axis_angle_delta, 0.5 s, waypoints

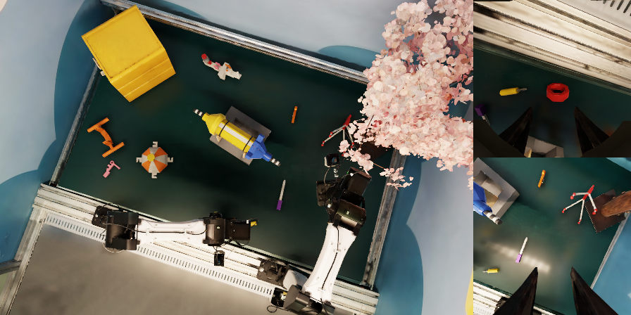R 332 -314 209, 37 13 -92, 42 -91 4, 48. L 97 -37 74, 0 -3 -100, -31 95 -3, 65. Camera 173 -67 1404, 12 4 -99, 30 -95 0

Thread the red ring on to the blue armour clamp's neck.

right position: -0.5 -2.1 0.8; rotation: -0.67 -0.46 -0.59 6.6; gripper: 4.9
left position: 0.0 0.6 -0.2; rotation: 0.95 -0.02 -0.30 1.7; gripper: 6.6
